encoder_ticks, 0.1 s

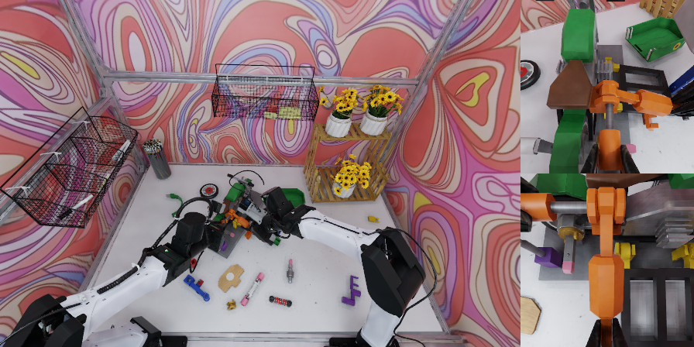R joints 40 104 73 -21 -14 -17, 335 27 108, 30 57 -76, 88 -47 0, 7. L joints -30 69 34 4 -1 -1, 323 130 137, 75 -40 -53, -46 -89 0, 15. Camera -90 15 818, 70 -1 -72, 0 -100 2
2500,3232,2881,1804,1889,1851,7,1712,2837,2431,2095,2036,2038,15

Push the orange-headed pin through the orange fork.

2499,3234,2880,1804,1887,1849,0,1714,2841,2435,2097,2039,2040,0
